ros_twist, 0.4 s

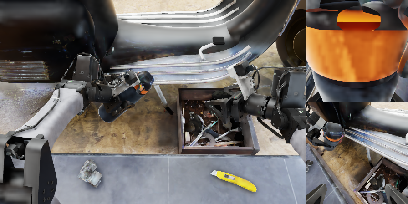R 361 -150 236, 54 69 -48, 69 -69 -22, 92. L 424 132 142, 40 -59 -70, -90 -41 -16, 73. Camera -17 25 807, 53 2 -85, 2 -100 -2

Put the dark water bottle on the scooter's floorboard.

right_twist: {linear: {x: 0.041, y: 0.071, z: -0.042}, angular: {x: 0.32, y: -0.38, z: 0.53}}
right_gripper: {position: 0.092}
left_twist: {linear: {x: -0.006, y: -0.113, z: 0.079}, angular: {x: -0.68, y: -0.10, z: 0.07}}
left_gripper: {position: 0.031}
